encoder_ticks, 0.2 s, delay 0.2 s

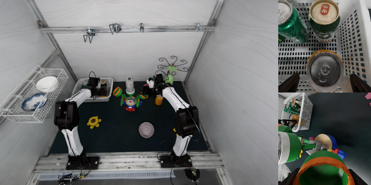R joints 14 104 91 -41 -32 22, 427 -105 202, 35 63 -69, 17 -77 -62, 75. L joints -6 116 90 -26 -3 -4, 528 271 114, 61 0 -79, 0 -100 -1, 87. Camera -135 -60 882, 65 -1 -76, -2 -100 0
2202,3231,3078,1583,1681,2301,75,1981,3365,3068,1755,2008,2007,87

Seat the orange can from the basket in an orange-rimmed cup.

2202,3231,3078,1583,1681,2301,34,1985,3396,3078,1788,2026,2009,88
